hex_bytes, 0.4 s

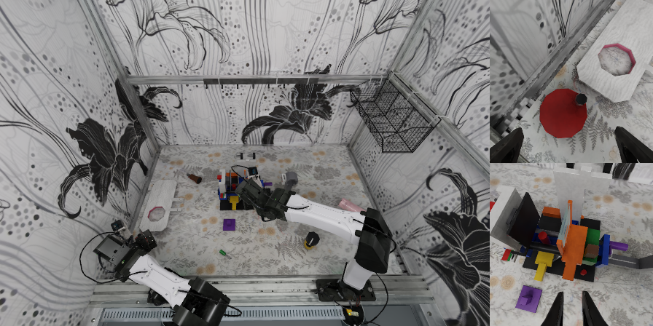R 28 704 431, -16 70 70, 98 1 21, 21. L -416 791 266, -37 76 54, 82 -1 58, 91. Camera 895, 0 77 64, 100 1 0

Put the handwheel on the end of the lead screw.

7F67FE7FD80D7F87FFC767CE7D68918317E87E1080
